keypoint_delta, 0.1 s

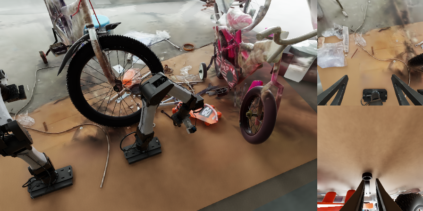R 110 975 782, -22 96 19, -74 -4 -67, 25. L -658 680 675, -18 88 44, 92 -1 39, 95. Camera 989, 0 73 69, 100 0 0

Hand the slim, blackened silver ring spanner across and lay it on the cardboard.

R503502502494499493514501511
